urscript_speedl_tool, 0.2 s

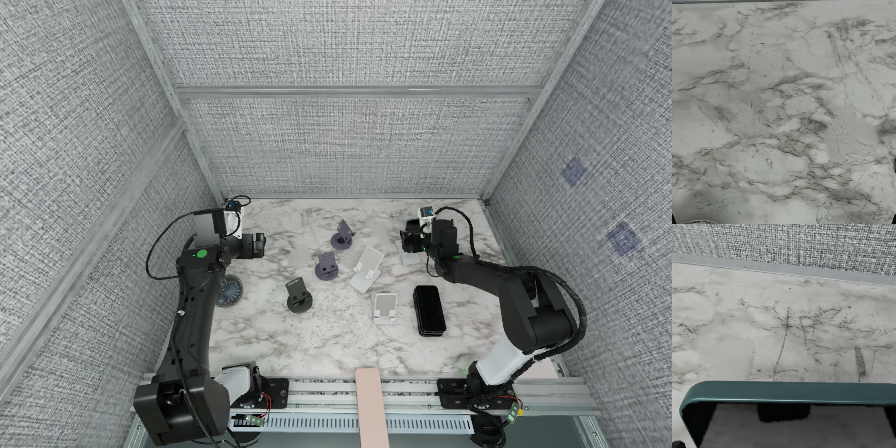R 269 752 591, -18 46 87, 98 0 20, 98. L -261 629 465, 5 68 73, 100 -1 -6, 98. Camera 876, -1 77 64, 100 1 0

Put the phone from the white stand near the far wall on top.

speedl(in_tool([-0.004, -0.002, -0.001, 0.01, -0.01, -0.01]), a=5) # right
rq_move(0) # right
speedl(in_tool([0.000, 0.000, 0.000, 0.00, 0.00, 0.00]), a=5) # left
rq_move(1) # left
